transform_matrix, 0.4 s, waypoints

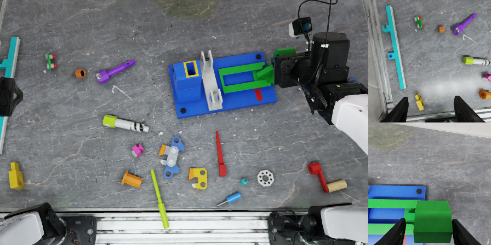R 402 -258 118, 72 13 -68, 18 -98 2, 61. L 254 352 242, 38 -5 -92, -13 -99 0, 60. Camera 3 6 815, 32 -1 -95, -1 -100 1
right matrix: 0.665 0.185 0.723 0.402 0.137 -0.983 0.125 -0.258 0.734 0.016 -0.679 0.118; gripper: 0.061
left matrix: 0.917 -0.127 0.377 0.254 -0.119 -0.992 -0.046 0.352 0.380 -0.002 -0.925 0.242; gripper: 0.060

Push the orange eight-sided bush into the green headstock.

right matrix: 0.685 0.180 0.706 0.384 0.141 -0.983 0.114 -0.262 0.714 0.022 -0.699 0.125; gripper: 0.062
left matrix: 0.792 -0.507 0.341 0.235 -0.468 -0.862 -0.194 0.310 0.392 -0.006 -0.920 0.207
